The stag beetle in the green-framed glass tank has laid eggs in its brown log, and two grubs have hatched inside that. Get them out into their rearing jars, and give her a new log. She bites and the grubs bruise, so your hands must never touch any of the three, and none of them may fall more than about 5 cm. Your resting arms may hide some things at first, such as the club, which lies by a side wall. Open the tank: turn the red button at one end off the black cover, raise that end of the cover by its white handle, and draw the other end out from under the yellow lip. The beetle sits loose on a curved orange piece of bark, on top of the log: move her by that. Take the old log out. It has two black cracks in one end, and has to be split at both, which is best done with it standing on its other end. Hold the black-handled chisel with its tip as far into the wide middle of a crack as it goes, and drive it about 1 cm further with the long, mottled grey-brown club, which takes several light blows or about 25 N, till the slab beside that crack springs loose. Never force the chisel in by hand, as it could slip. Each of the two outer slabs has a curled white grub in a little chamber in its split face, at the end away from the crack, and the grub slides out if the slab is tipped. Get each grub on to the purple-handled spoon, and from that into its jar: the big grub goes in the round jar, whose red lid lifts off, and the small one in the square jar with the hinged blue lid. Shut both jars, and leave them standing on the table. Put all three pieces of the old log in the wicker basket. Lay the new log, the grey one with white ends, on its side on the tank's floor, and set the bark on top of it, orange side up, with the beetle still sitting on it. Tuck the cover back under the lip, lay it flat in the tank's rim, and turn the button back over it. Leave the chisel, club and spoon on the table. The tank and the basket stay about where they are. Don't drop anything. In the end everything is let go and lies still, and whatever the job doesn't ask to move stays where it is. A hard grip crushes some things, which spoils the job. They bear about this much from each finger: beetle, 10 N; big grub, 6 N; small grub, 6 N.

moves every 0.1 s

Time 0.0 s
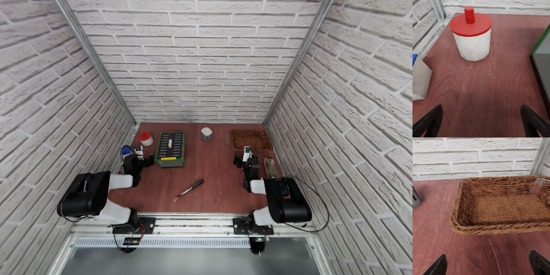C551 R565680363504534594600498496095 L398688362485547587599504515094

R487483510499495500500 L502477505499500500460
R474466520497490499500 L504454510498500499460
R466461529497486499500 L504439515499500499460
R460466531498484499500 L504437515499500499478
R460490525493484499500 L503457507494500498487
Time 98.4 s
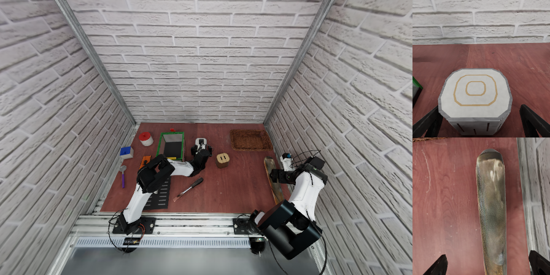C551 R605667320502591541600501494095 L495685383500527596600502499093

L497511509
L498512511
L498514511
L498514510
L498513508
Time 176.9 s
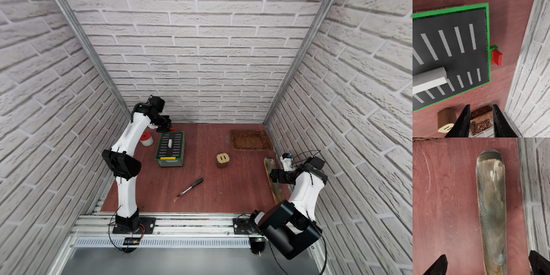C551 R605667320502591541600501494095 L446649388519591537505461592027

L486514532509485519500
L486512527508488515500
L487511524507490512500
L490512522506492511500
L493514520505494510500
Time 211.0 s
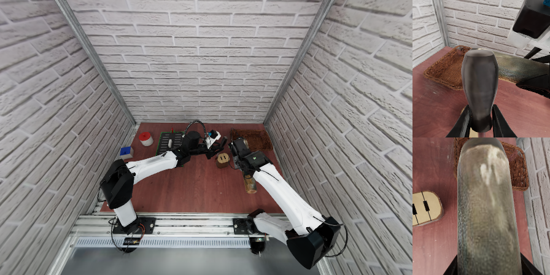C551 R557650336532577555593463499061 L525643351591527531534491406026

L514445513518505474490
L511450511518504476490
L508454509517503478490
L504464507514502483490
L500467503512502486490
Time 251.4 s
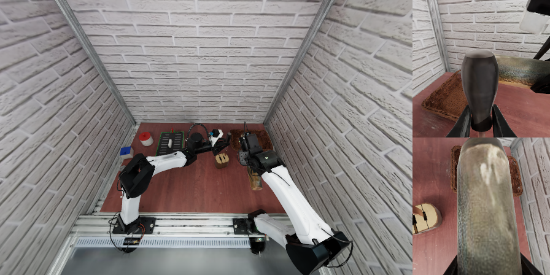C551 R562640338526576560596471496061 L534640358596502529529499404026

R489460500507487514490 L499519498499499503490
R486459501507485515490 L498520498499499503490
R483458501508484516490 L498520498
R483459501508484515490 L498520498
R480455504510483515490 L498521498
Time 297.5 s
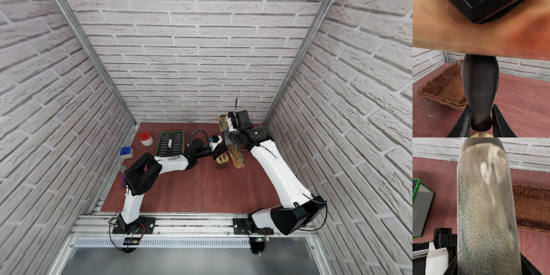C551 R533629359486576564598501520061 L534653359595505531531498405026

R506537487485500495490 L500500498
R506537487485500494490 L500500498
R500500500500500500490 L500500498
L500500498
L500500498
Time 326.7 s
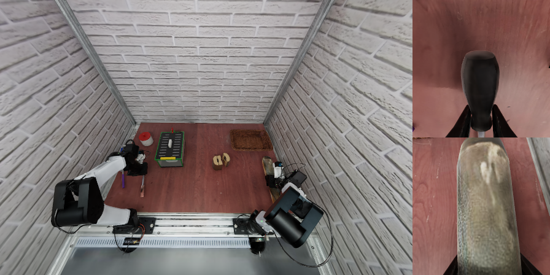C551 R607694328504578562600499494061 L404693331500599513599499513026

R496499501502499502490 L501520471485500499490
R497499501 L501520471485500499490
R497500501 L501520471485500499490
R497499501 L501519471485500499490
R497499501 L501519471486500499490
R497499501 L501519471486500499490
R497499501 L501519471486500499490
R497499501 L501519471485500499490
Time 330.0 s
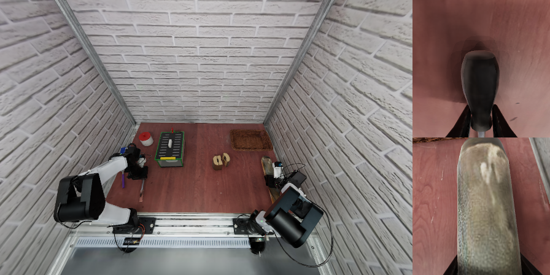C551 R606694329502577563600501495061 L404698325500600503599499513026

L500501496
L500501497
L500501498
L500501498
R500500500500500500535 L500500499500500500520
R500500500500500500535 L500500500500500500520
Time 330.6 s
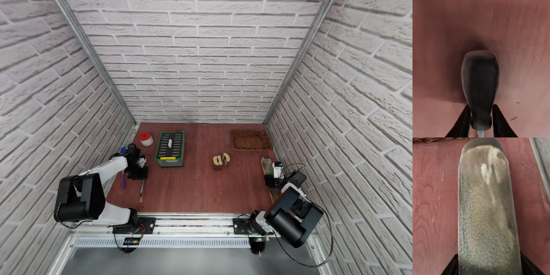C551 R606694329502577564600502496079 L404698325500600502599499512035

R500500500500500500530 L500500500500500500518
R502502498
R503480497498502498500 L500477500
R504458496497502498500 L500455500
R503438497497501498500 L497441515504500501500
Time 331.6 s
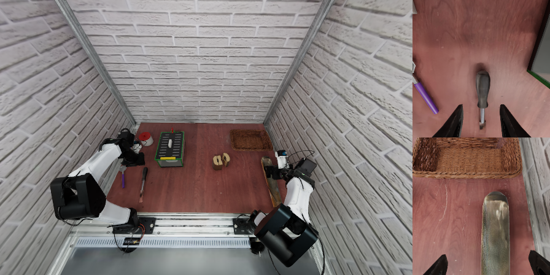C551 R599668333496575566600500507094 L401678339499599511599500513045

R485503493489492494500 L493491532507500501500
R487501496490491491500 L492487539509500502500
R482501499491487489500 L489484550512499502500
R490501498492491490500 L492488539510499502500
R491501498492492490500 L491488538510499502500
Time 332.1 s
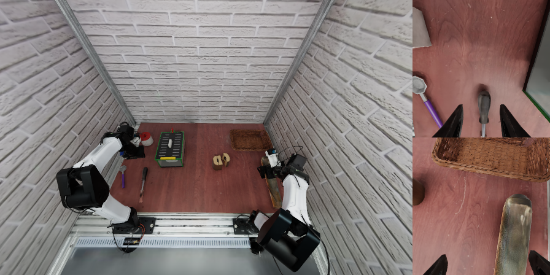C551 R590668334489579561597497522094 L398675351498598518599500514045

R490500499492491490500 L491487541510499502500
R485500501492488489500 L489485551512499502500
R492501499493492490500 L491488541511499502500
R492502498492491490500 L491488540511499502500
R491502499492490489500 L490486542511499502500
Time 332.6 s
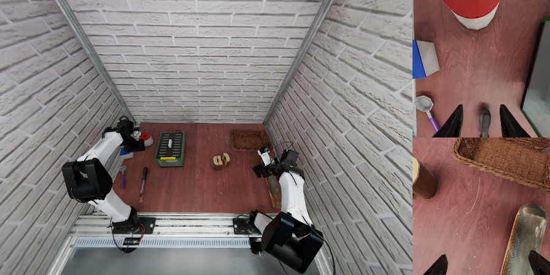C551 R582668336485582556593492536094 L396673363496597526599500515045

R486501501492487488500 L488484552513499502500
R493503500492491490500 L491487542511499502500
R493505499492492489500 L491487541511500502500
R491505500492491489500 L491486543512500502500
R485504502491488488500 L489483552514499502500
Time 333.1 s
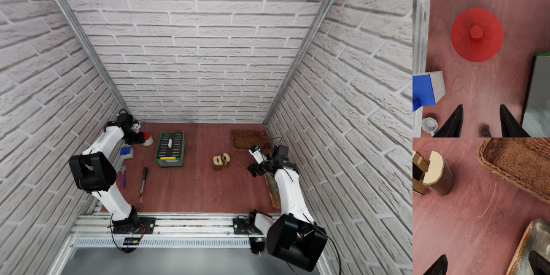C551 R573667338482584550585488552094 L392670378494593535599500516045

R494504501492492489500 L492486541511499502500
R491504501492489488500 L492486540511499502500
R484504502491486486500 L492486541511499502500
R474503505491480485500 L491486541511499502500
R473503506490479484500 L492488537510499501500
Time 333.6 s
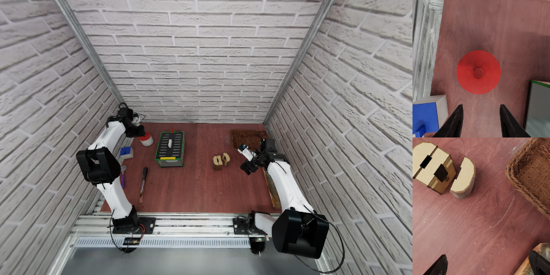C551 R561667341478588541570485569094 L390667391493590543599500516045

R475505505490480484500 L494490527509499501500
R476505505490480483500 L495490523508499501500
R476505504491479483500 L496491518507499501500
R476504504491478482500 L497492516506499501500
R476504504491478482500 L498493514505500501500
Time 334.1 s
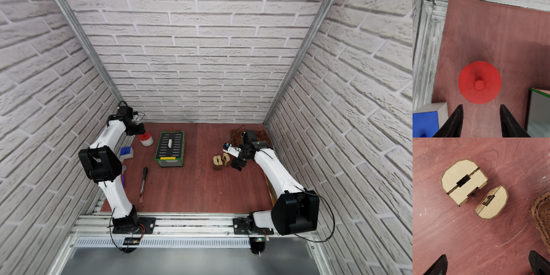C551 R545666345478593528545484588094 L389666394492589546599500516045

R476505504491478482500 L498493513505499501500
R477506504491478482500 L498493512505499501500
R477506503491477482500 L498494511505499500500
R477505504491477481500 L498494511505500500500
R477506503491476481500 L498494511505500501500
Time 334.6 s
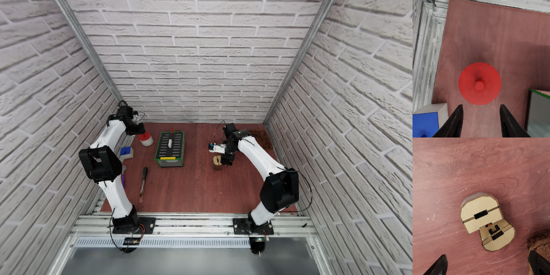C551 R529666350482597516515487598094 L389666395492588546599500516045

R479506502491476481500 L498494511505500501500
R483508500491478482500 L498494511505500500500
R493508498492483483500 L498494511505500500500
R502514495493487485500 L498494511505500500500
R508519494494491486500 L499494511505500501500
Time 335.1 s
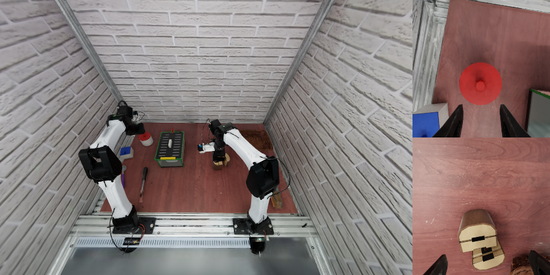C551 R518667353488599508492491599094 L388666395492588546599500516045

R509521495496492487500 L499494511505500501500
R507521497496493488500 L499495510504500500500
R507519497497494489500 L500496509504500500500
R509519498497496490500 L500496509504500500500
R511519498498497490500 L500496509503500500500
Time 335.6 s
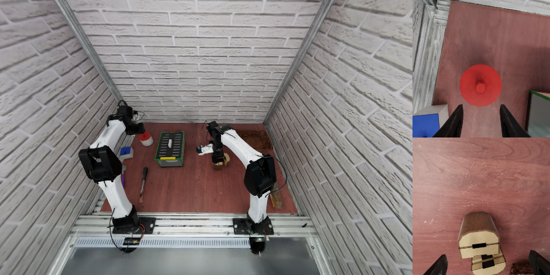C551 R516670353490599506488492599094 L388665395492588547599500517045

R512521497498497490500 L500496508503500500500
R513523496497497490500 L500496508503500500500
R512520497497497490500 L500496507
R511516497498497491500 L500496507
R512514497498497491500 L500496507
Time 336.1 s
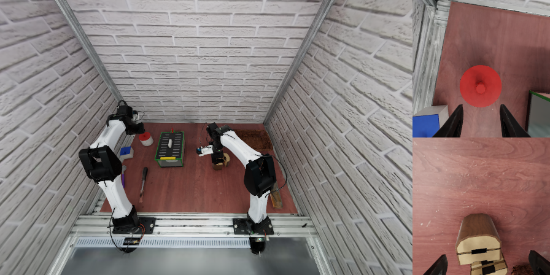C551 R516673353490599506487492599094 L388665396492588548599500517045

R512514496497497490500 L500496507
R512512496497497490500 L500496507
R512511496497498490500 L500497506
R512511496497498490500 L500498505
R512511496497498490500 L500499503
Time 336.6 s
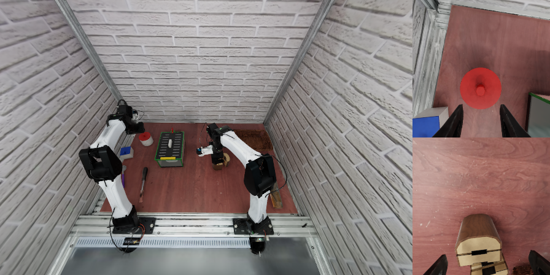C551 R516673353490599506487492599094 L388665397492587549599500517045

R512511496497498490500 L500499503
R512512496497498490500 L500499503
R511510496498498492500 L500499502
R509505497499498494500 L500499502
R507502497499498495500 L500499502
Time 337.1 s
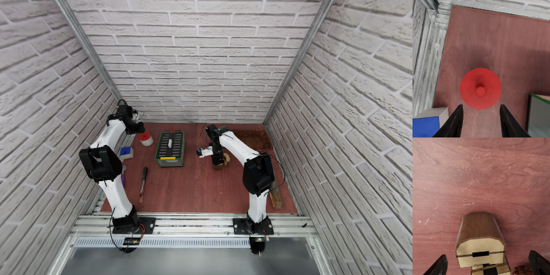C551 R518676353495600505486495599094 L388665397492587549599500517045

R507502497499498496500 L500499502
R507502497499499496500 L500499502
R506502497499499496500 L500499502
R506502497499499496500
R506502497499499496500
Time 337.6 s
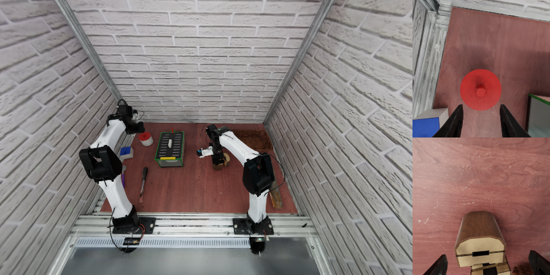C551 R518676353495600505486495599094 L388664397491587549599500517045

R506502497499499496500
R506502497499499496500
R506502497499499496500
R505502497499499497500
R504502498
R502502498
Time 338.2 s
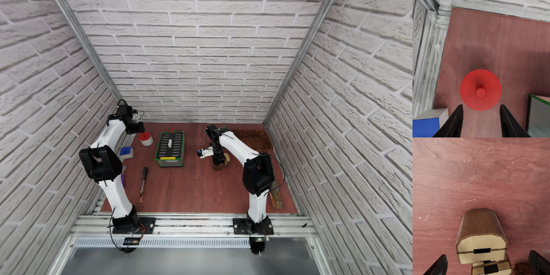C551 R519676352498600505485495599094 L388665397491587549599500517045

R501502499
R501502499
R501502499
R501502499
R501502499
R501502499
R501502499
R501502499
R501502499
R501501499
R500501499 L499510502
R500500500 L498520504
L498529505
L498534503
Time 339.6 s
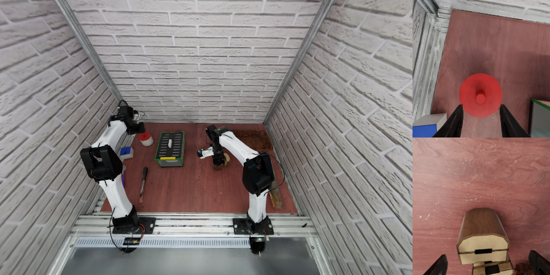C551 R519676352499600504484496599094 L388668399491586551599500517045

R499498502 L498532502
R499498502 L498521501
R499498502 L498515500
R499497502 L499514499
R499497502 L499517498
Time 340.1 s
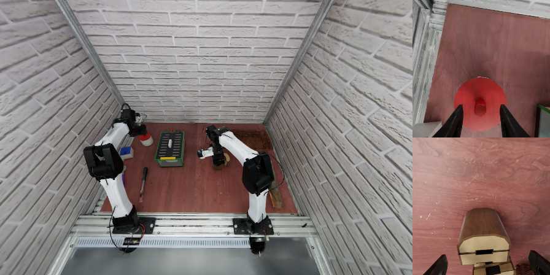C551 R519677352499600503484497599094 L387674401491585551599500517045

R499497502 L499519497
R499497502 L499518497
R499497502 L499519497
R499497502 L499517497
R499497502 L499514496
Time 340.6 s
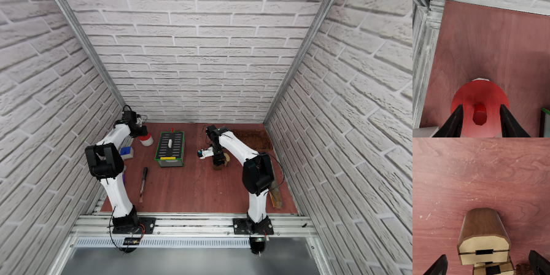C551 R519677352499600503484497599094 L387677402491585551599500517045

R499497502 L499512495
R499497502 L499510495
R499497502 L499510494
R499497502 L499510494
R499497502 L499510494
R499497502 L500510494
R499497502 L499510494
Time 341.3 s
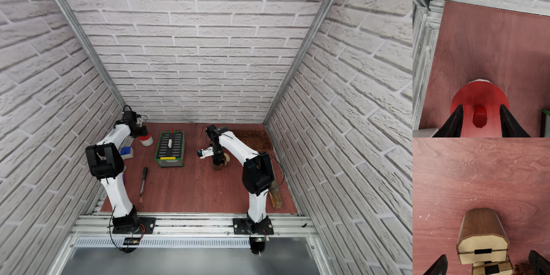C551 R519676352499600504484496599094 L387677402491585552599500517045

L499510494
L499510494
L499510494
L499510494
L500509494
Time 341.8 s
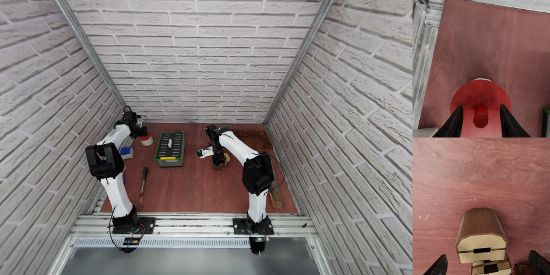C551 R519676352498600504484496599094 L387679401491586551599500517045

L500506496
L500503498
hold
hold
L501501499500500500495
L501501499500500500495
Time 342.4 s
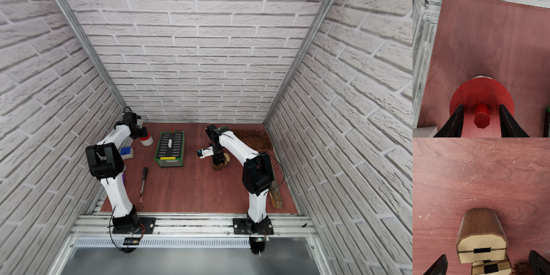C551 R519676352498600504484496599094 L387680400491586550599500517042

L501500499500500500490
L501499500500500500490
L500498500500500500490
L500498500500500500490
L500498500500500500490
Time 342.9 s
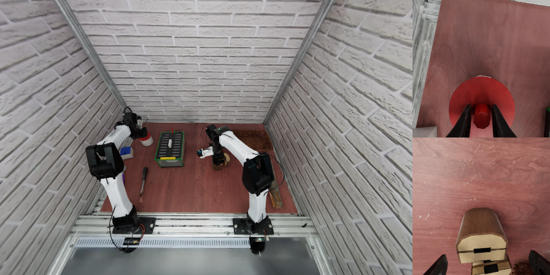C551 R519676352498600504484496599094 L387680400491587549599500517024

L501498500500500500490
L500498500500500500490
L500498500500500500491
L500498500500500500492
L501498500500500500495
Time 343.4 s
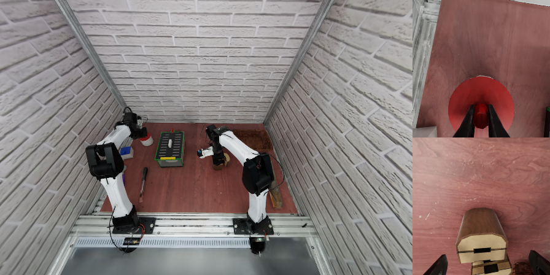C551 R519676352498600504484496599094 L387680400491587549599500517016

L501498500500500500495
L500498500500500500505
hold
L501484500
L500471500
L501458497
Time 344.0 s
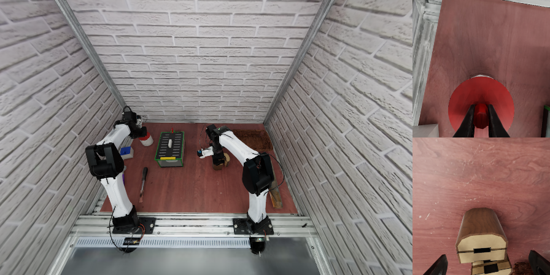C551 R519676352498600504484496599094 L387677400491587549599500517016

L502451492
L506465476
L509477461
L511480452
L512476454505501501500
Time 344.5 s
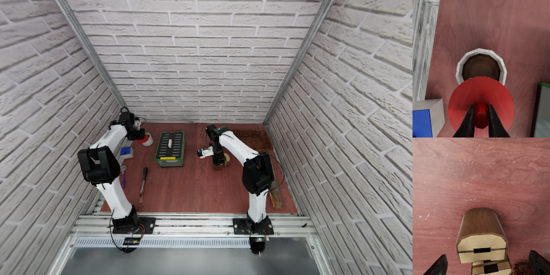C551 R519676352498600504484496599094 L389674388493590543599500517016

L511473462508501502500
L511475465509501502500
L510485469509501502500
L509496470508501501500
L508501475508501501500
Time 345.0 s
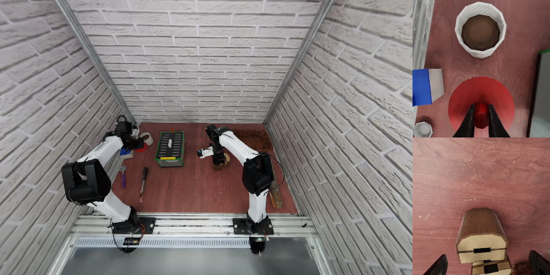C551 R519676352498600504484496599094 L392675370493590544599500517016

L506510488508501501500
L504516501508501502500
L501518509509501502500
L501510511508501502500
L501511511507501502500
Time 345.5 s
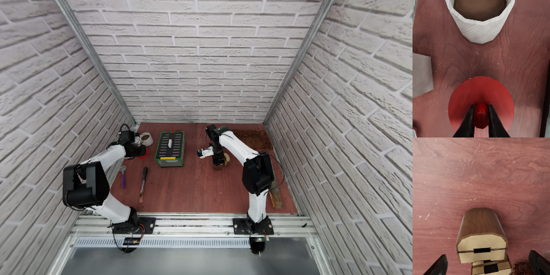C551 R519676352498600504484496599094 L393685366493589545599500517016

L501511510506501501500
L501513508505501501500
L502512507504501501500
L502508507504501501500
L501503507504501501500
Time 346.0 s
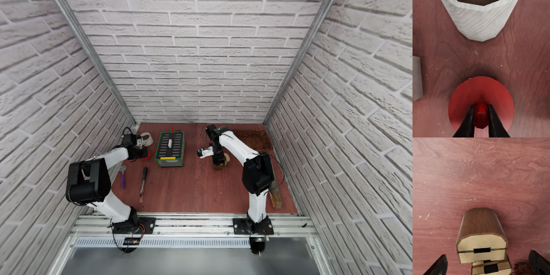C551 R519676352498600504484496599094 L393693367492588547599500517016

L501502506504501501500
L501502505504501501500
L502505504503501501500
L502505504503501501500
L502503504503501501500
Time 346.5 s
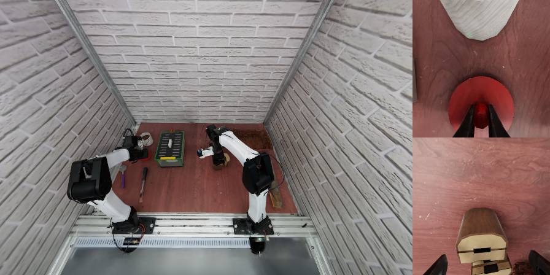C551 R519676352498600504484496599094 L393696367492587548599500517016

L502499504503501501500
L502498503
L502498503
L502498502
L502498502
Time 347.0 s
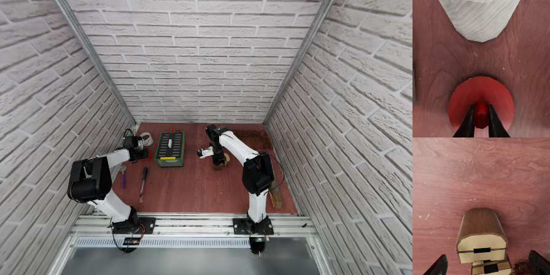C551 R519676352498600504484496599094 L393696368492587549599500517016

L502498502
L502498502
L502498501
L502498501
L502498501
L502498501
L502498501
L502498501
L501499501500500500529
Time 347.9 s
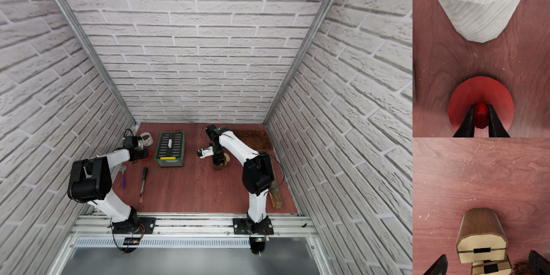C551 R519676352498600504484496599094 L393696368492587549599500517021

L500500500500500500529
L500500500500500500519
hold
L500477500
L500455499
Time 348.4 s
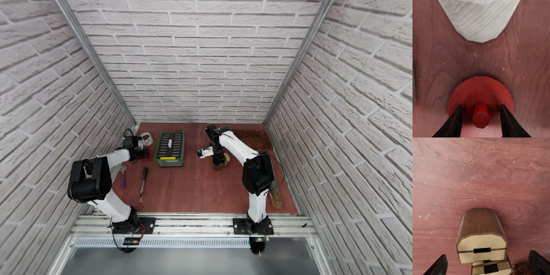C551 R519676352498600504484496599094 L393695368492587548599500517045

L494441497506499500500
L487431495514497500500
L481448488520497500500
L476470484521496501500
L475488484522497502500
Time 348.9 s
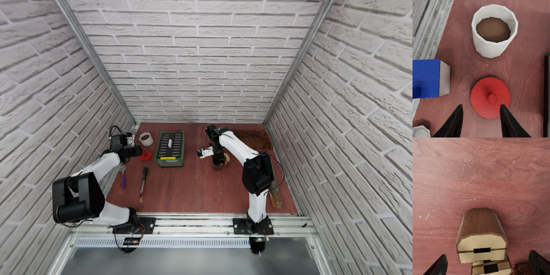C551 R519676352498600504484496599094 L387679364489577562598497521045

L476487491525498504500
L475476498530499507500
L473467502534499510500
L472464503536500511500
L471463503536500512500
